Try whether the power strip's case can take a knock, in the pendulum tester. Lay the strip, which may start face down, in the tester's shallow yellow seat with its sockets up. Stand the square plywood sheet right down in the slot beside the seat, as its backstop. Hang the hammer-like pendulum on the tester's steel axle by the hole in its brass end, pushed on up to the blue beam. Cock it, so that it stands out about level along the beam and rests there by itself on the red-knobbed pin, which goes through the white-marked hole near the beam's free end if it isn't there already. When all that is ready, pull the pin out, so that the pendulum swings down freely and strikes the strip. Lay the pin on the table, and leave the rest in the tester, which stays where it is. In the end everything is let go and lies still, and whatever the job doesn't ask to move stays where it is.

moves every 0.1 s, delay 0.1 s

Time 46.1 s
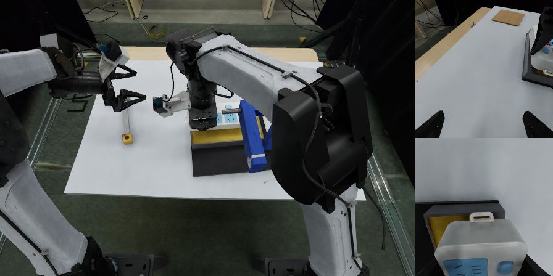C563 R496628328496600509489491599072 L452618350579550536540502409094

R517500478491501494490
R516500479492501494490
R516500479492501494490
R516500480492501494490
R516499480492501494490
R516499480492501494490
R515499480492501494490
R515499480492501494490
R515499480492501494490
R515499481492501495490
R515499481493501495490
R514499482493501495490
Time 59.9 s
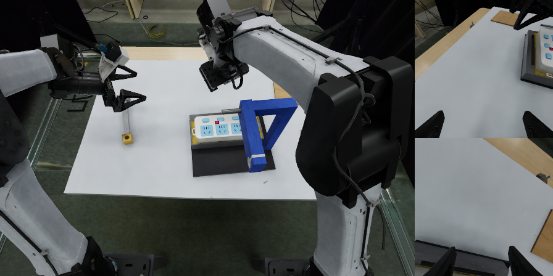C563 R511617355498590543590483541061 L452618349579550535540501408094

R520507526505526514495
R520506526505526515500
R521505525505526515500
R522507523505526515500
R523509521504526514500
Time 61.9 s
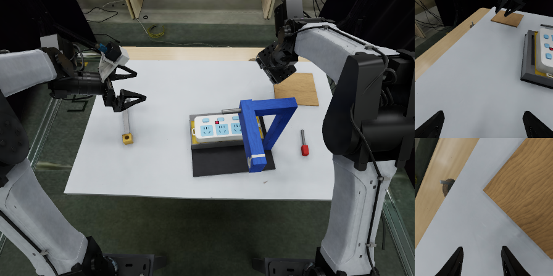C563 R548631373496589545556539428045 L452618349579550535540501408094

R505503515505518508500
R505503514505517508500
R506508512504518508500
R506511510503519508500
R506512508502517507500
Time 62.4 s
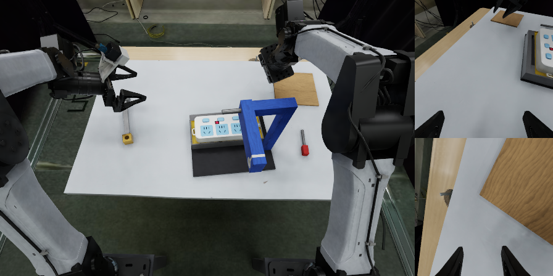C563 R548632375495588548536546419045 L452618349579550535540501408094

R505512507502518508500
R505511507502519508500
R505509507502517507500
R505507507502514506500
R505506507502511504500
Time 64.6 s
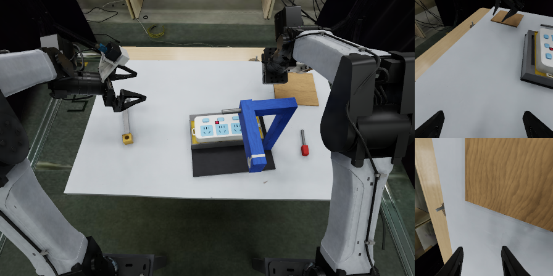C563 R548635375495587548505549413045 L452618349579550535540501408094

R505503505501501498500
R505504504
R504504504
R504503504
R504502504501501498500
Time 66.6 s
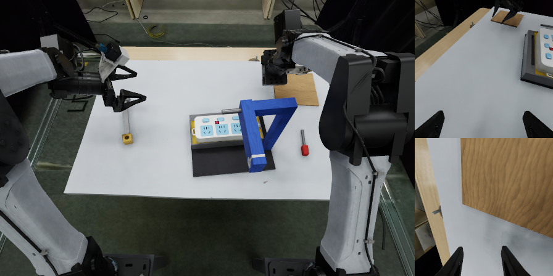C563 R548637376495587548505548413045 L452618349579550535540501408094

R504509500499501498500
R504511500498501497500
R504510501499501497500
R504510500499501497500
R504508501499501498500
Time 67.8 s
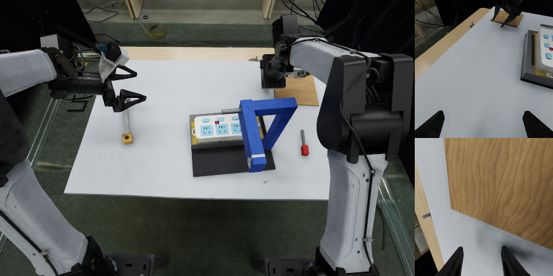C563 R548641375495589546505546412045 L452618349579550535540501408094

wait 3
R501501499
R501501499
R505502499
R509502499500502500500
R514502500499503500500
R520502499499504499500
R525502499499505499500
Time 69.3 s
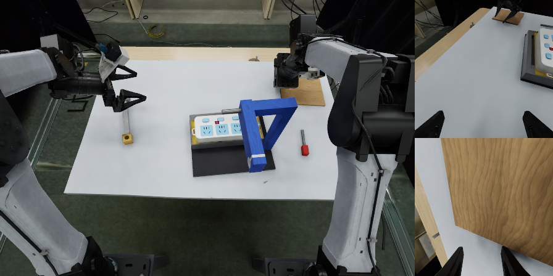C563 R560641376498588547497547412045 L452618349579550535540501408094

R536502496499507498500
R532502496499506498500
R527502496499506497500
R523502496498505497500
R519502496498504497500
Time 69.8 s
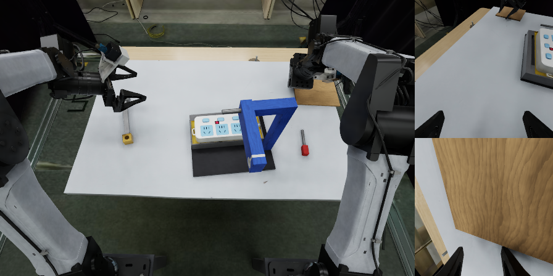C563 R571641375501588547489547412045 L452618349579550535540501408094

R517502496498503497500
R518502496499504497500
R519502496499504497500
R518502496499504497500
R517502496498503497500
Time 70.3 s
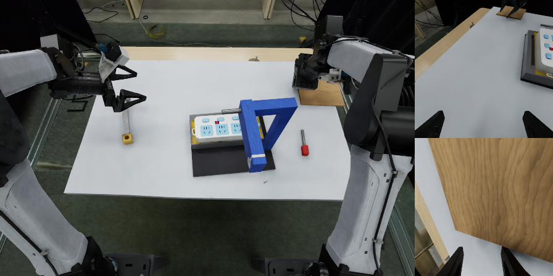C563 R575641375502588547487547413045 L452618349579550535540501408094

R515502497498503497500
R512502497498502497500
R510502497498502497500
R509502498498502497500
R509502498498502497500
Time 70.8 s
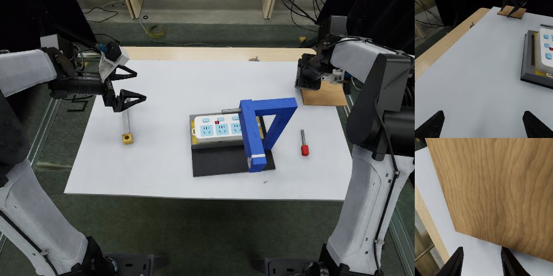C563 R577641375503588547486547413045 L452618349579550535540501408094

R509501498499502497500
R509502498498502497500
R509502497498502497500
R509501498498502497500
R509501498499502497500
R509502498499502497500
R509502498498502497500
R509502498498502497500
R509502498499502497500
R509501498499502497500
R509502498498502497500
R509502498498502497500
R509502498498502497500
R509502498499502497500
R509501498499502497500
R509502498499502497500
R508501498499501497500
R507501498499501497500
R506502498499501498500
R506502498499501497500
R506501498
R506502498
R506502498499501498500
R506502498
R505500498
R504498498500501497500
R502494499502501497500
R500490499504501497500
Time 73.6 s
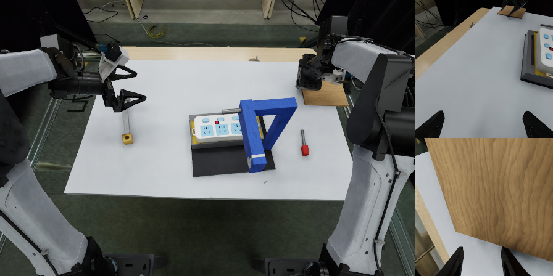C563 R578641375503588547485547413045 L452618349579550535540501408094

R498482500507501497500
R496474500509501497500
R498464501513501496500
R501453504517500496500
R510443508522499497500
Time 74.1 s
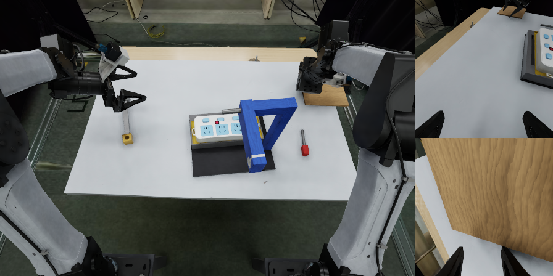C563 R578640371505586550485550415045 L452618349579550535540501408094

R519435511526497497500
R529438509526495498500
R537444506525493498500
R532452506522492498500
R529457505522489498500
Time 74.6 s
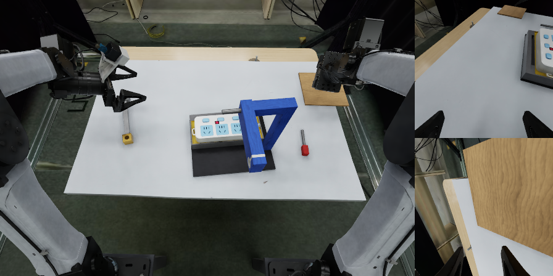C563 R588629369505575566484566426045 L452618349579550535540501408094

R527458504523487497500
R527457502523486497500
R532457500525486497506
R533457499526485496506
R526460500525485496500
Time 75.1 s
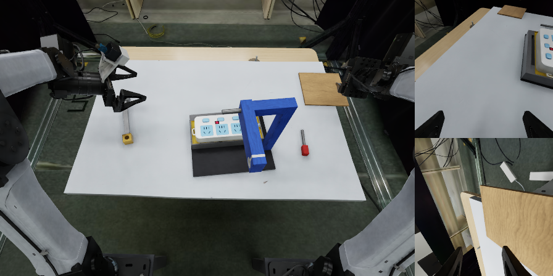C563 R604625366498563578486577437049 L452618349579550535540501408094

R524465499527484495500
R524472498529483495500
R516480499524484495500
R517494495524484496500
R515502493526482496500
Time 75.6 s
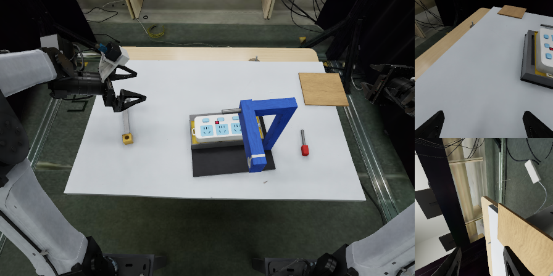C563 R619621361489542590491590457050 L452618349579550535540501408094

R506499495522484496500
R505505492523485495500
R504504491526484495500
R501499495523486495500
R499508493521487496500
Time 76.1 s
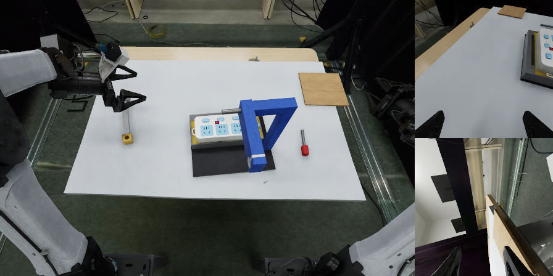C563 R625631357477522595492597476050 L452618349579550535540501408094

R499502494521488494500
R498495498520489493500
R497497498517491493500
R496494499515492493500
R496494500514493493500
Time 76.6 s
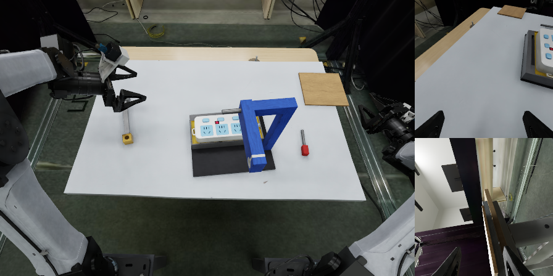C563 R626641354469507595491599489050 L452618349579550535540501408094

R496495499511494494500
R496496499509496494500
R496495500507497494500
R497495501506497494500
R497497501505497495500
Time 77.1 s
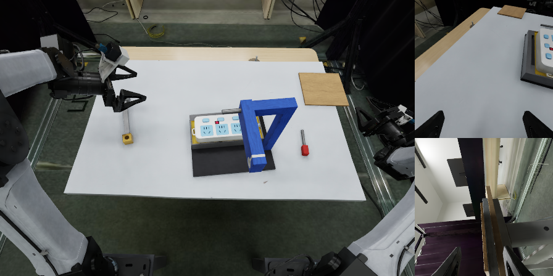C563 R625643353466501594493600496050 L452618349579550535540501408094

R497498501505497495500
R496500501505498495500
R496498501504498495500
R497496501504498495500
R497493502504498495500
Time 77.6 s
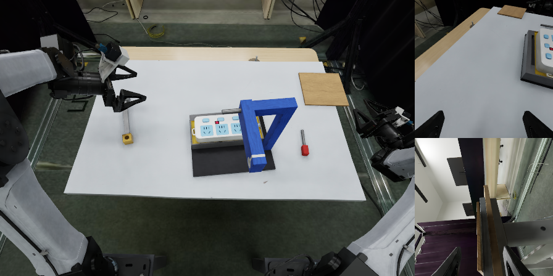C563 R625646353466501594493600497050 L452618349579550535540501408094

R497493502504498495500
R497493502505498495500
R497493502505498495500
R497494502504498495500
R497493502504498496500
R497493502504498496500
R497493502504498496500
R498493502504498496500
R497494502504498496500
R497494502504498496500
R497494502504498496500
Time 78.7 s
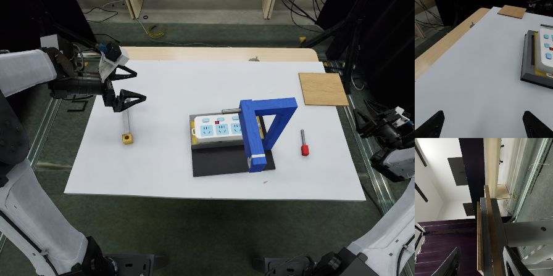C563 R625646353466500594494600497050 L452618349579550535540501408094

R497493502504498496500
R498493502504498495500
R497493502504498495500
R498493502504498495500
R498493502504498495500
R498493502504498495500
R497493502504498495500
R498493502504498495500
R497494502503498496500
R497495502503498496500
R497495502503498496500
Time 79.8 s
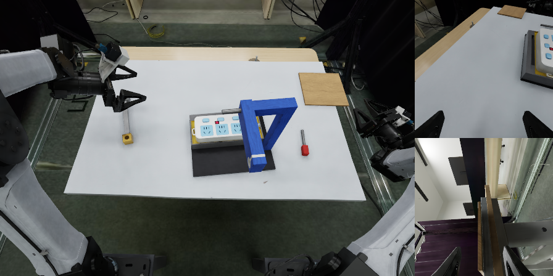C563 R625645353465500594494600498050 L452618349579550535540501408094

R497495502503498496500
R497495502503498496500
R497496501503498496500
R498497501502499497500
R498498500
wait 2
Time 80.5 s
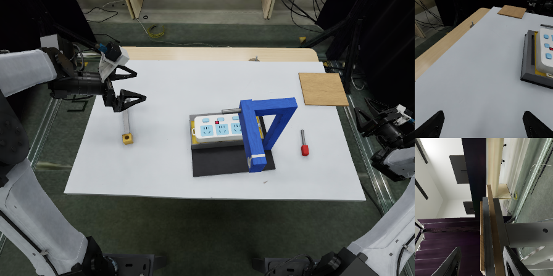C563 R625644354464499593496600500050 L452618349579550535540501408094

R497499501
R494499502501499498500
R488499504501497499500
R482499507501496499500
R476500510501495499500
R473500511501494500500
R480501507500496500500
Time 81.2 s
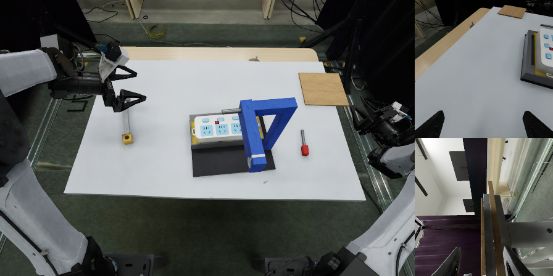C563 R621644356461498592498600501050 L452618349579550535540501408094

R483502506500496501500
R485503504499497501500
R484502504499497501500
R485502504499497501500
R486502504499497501500
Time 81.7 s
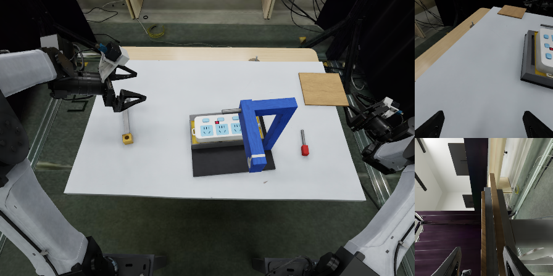C563 R615643358457498590498600501050 L452618349579550535540501408094

R487502503
R488502503499498501500
R488502503
R489502502499498501500
R490502501
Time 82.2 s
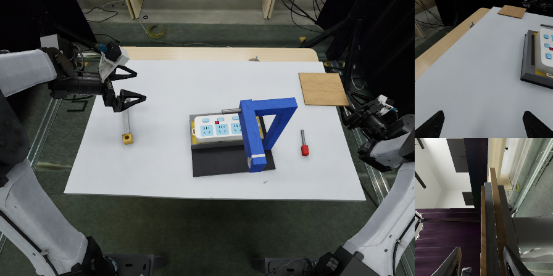C563 R612643360455498589498600501050 L452618349579550535540501408094

R493502501
R494502500
R494502500
R494502500
R494502500
R494502500
R494502500
R495501500
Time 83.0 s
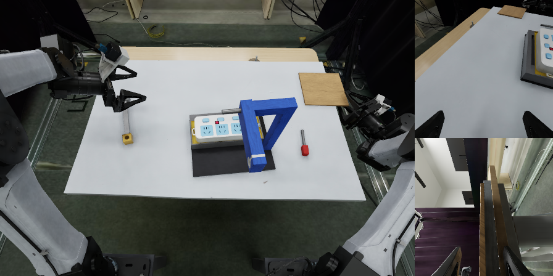C563 R611644360454498589498600501050 L452618349579550535540501408094

R498500500
hold
R501498500
R501498500
R501498500
hold
R501498500
hold
R501498500
R501498500
R501498500
R501498500
R501498500
R502498501
R502498501
R501498501
R502498501
R502498501
R502498501
R502498501
R502498501
R502498501501500500460
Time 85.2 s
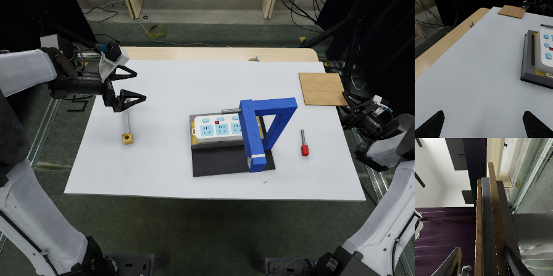C563 R609644360453499588497600500050 L452618349579550535540501408094

R501498501501500500460
R501498501501500500469
R501499501500500500489
R501502500499500501495
R501502500499500501495
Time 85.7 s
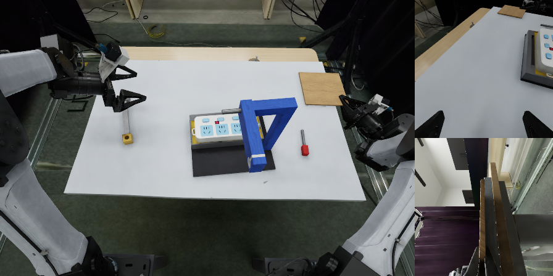C563 R609644360453498588498600502006 L452618349579550535540501408094

R501501500499500501495
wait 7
R501499501
R500496501
R500490501
R500484501
R500474501
R500465501
R495455503499500498495
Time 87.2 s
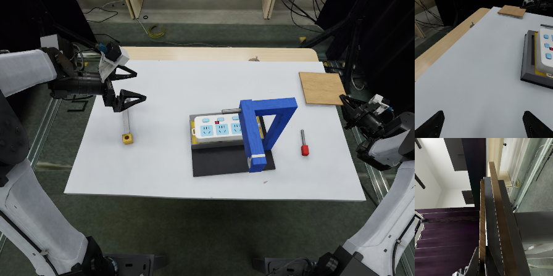C563 R609642360453499588495600498006 L452618349579550535540501408094

R490450505497500497495
R478451508493499496495
R469455511489499495495
R459464511483499495495
R454471509478500496495
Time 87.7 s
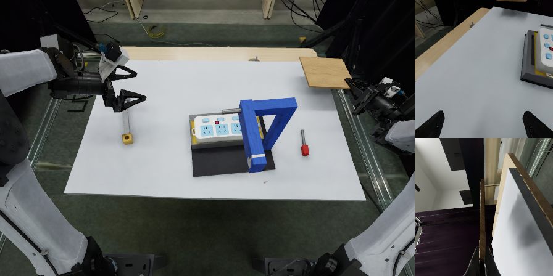C563 R603624362453508588496599489006 L452618349579550535540501408094

R455479505476500496495
R458486500475501496495
R468493498478501497495
R470490497480501496495
R468484496481501496496
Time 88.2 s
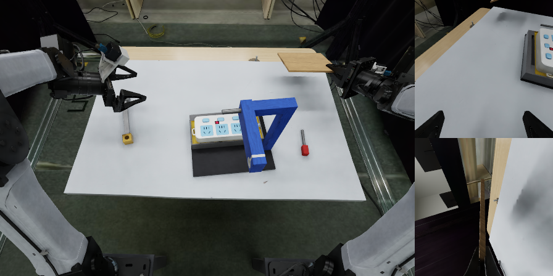C563 R585615364452533581498592462006 L452618349579550535540501408094

R471480496484500495496
R467474495485499495496
R466474493484499495496
R470478492485500496496
R467479488484499496496
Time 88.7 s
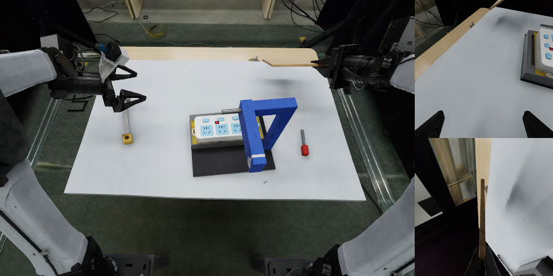C563 R572610363453553570502580441006 L452618349579550535540501408094

R466480485482500497496
R470481486484501498496
R467479483484501498496
R466480480483501498496
R470480481484501498496
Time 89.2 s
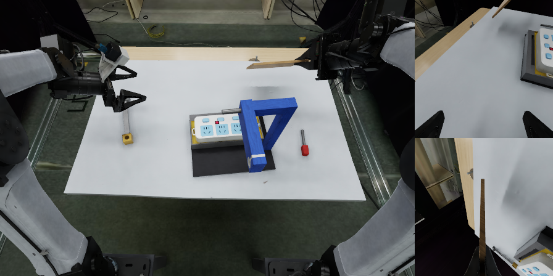C563 R558606359454569556505565424006 L452618349579550535540501408094

R467480479484501498496
R466484476482501498496
R469489476482502498496
R467492473481502499496
R468498471479502499496
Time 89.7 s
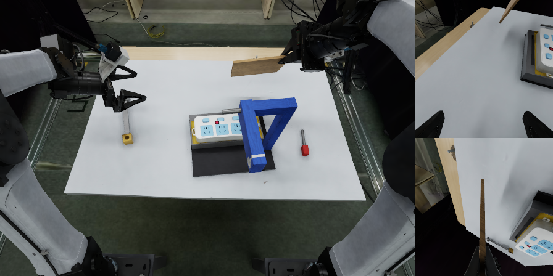C563 R544599353455580541508549413006 L452618349579550535540501408094

R471502472480502499496
R470505472479502499496
R472508472480502498496
R476509475482502498496
R481510478484501499496
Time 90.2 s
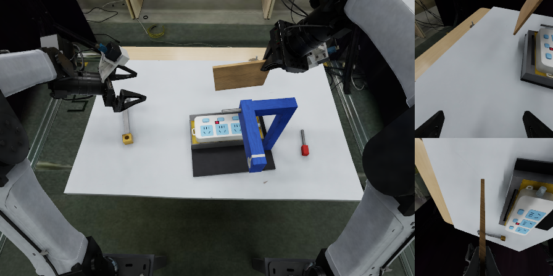C563 R532597343457587524509531405006 L452618349579550535540501408094

R485509481486502499496
R488509485488502499496
R489508487489501499496
R490508489491501499496
R492508490492501499496
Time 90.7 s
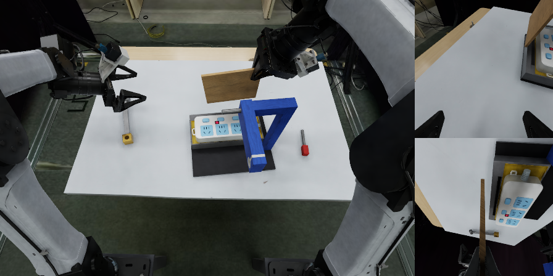C563 R526599338458590514509519402006 L452618349579550535540501408094

R493509490492501499496
R494509492493500499496
R494510492493500499496
R494509493494500499496
R495507494495500500496
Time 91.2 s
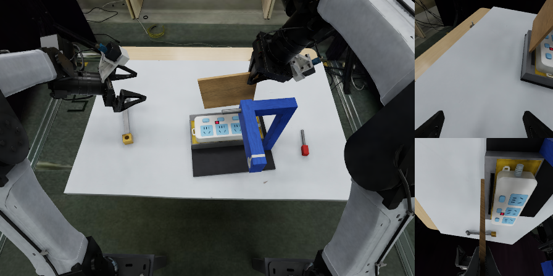C563 R524600336459591509508514401006 L452618349579550535540501408094

R496507495496500500496
R497507495496500500496
R497507495496500500496
R497507495496500500496
R497507495496500500496
R497507495496500500496
R497507496496500500496
R498506496496500500496
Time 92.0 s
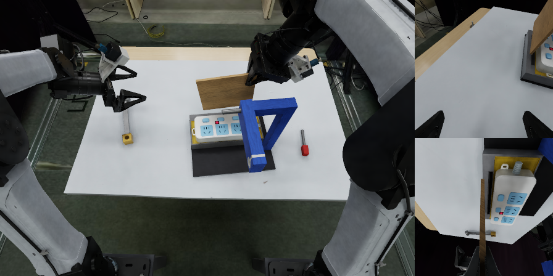C563 R523601335459591508508512401006 L452618349579550535540501408094

R499505497497500500496
R500502498
R500501498
hold
hold
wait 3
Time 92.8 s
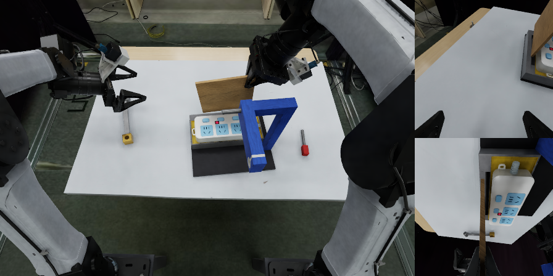C563 R523602335459591506508510401006 L452618349579550535540501408094

hold
hold
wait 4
R498502500499499500496
R497504499
R496505499498499500496
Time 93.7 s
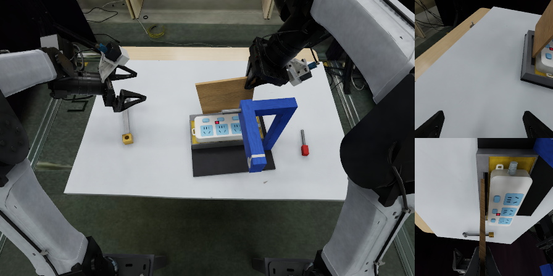C563 R523603334459591505508508401006 L452618349579550535540501408094

R495504498
R496503498499499500496
R497503498
R498502499
R499502499
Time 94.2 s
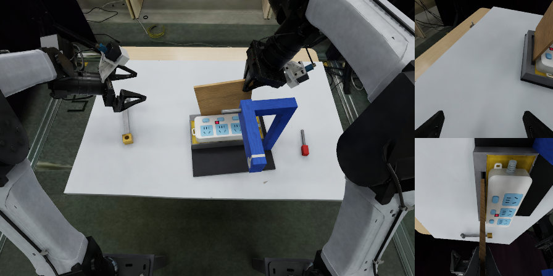C563 R522604334459591503509507401006 L452618349579550535540501408094

R499502500
R499502500
R499502500
R499502500
R499502500
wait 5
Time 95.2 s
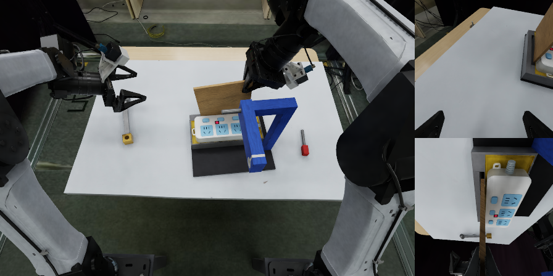C563 R522604333459591502509506401006 L452618349579550535540501408094

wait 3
R500502500499500499496
R500505500
R499506500498500499496
R500507501
R499506501498499499496
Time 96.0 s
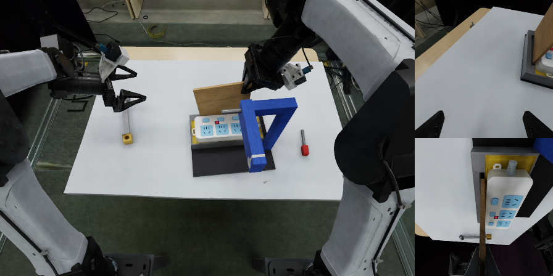C563 R522606334460591501509505401006 L452618349579550535540501408094

R498506501
R498505502
R498503502
R498503502499499499496
R498504502
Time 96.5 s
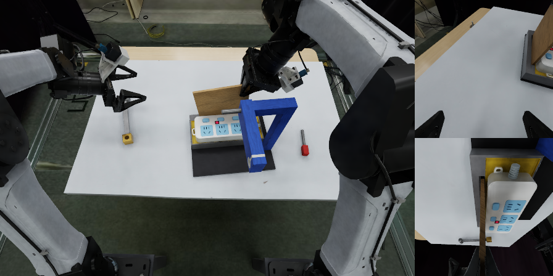C563 R521610334460592499509503400006 L452618349579550535540501408094

R498502502
R498501502
R498501502499499500496
R499503502499499501496
R500505502499499503496
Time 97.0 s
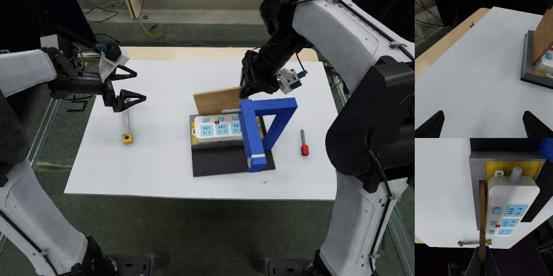C563 R521612335461592497509501400006 L452618349579550535540501408094

R501504501500499504496
R502506500500499505496
R502508501500499506496
R502509501501499505496
R502509500501499504496
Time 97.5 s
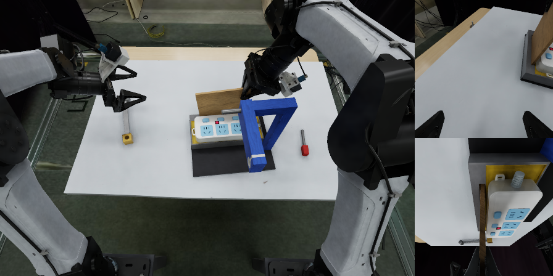C563 R523614335456590496508500400006 L452618349579550535540501408094

R502509500501499503496
R502510501501499503496
R500500500500500500496
R500500500500500500496
hold
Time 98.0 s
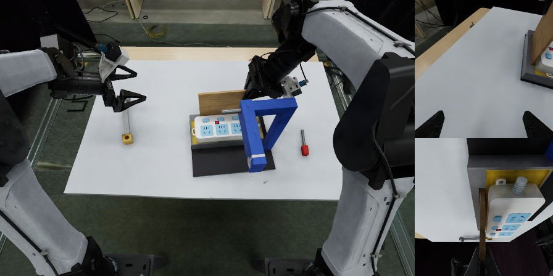C563 R524616335451587496508500400006 L452618349579550535540501408094

hold
R499499500500500499540
R499499500500500499540
R500499500500500499528
hold
R503499501
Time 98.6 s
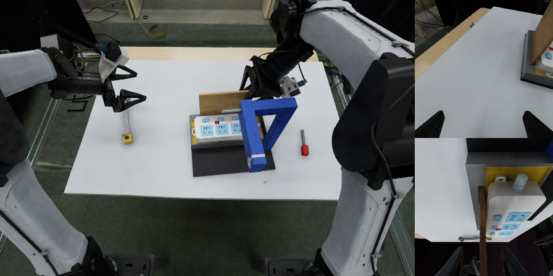C563 R523616335451587496509500400045 L452618349579550535540501408094

R503500501
R503499501
R503499501
R503499501
R503499501
R503499501
R503499501
R503499501
R502499501
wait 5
R504499500
R506498500
